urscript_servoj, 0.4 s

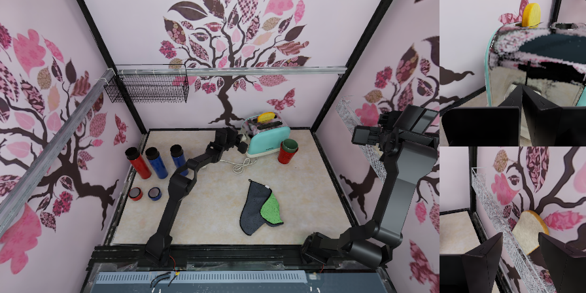R joints -29 76 106 -59 12 -14, 284 -507 439, 64 -60 -47, -52 -80 31, 41. L joints -29 140 103 25 19 4, 571 -68 137, 66 -72 -21, -74 -68 1, 0. Camera -113 51 881, 63 0 -77, -1 -100 -1
servoj([-0.5066, 1.3326, 1.8559, -1.0296, 0.2161, -0.2419]) # right
rq_move(134) # right
servoj([-0.4983, 2.4490, 1.7982, 0.4356, 0.3254, 0.0612]) # left
rq_move(255) # left

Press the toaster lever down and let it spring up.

rq_move(135) # right
servoj([-0.4977, 2.4806, 1.7898, 0.4562, 0.3273, 0.0631]) # left
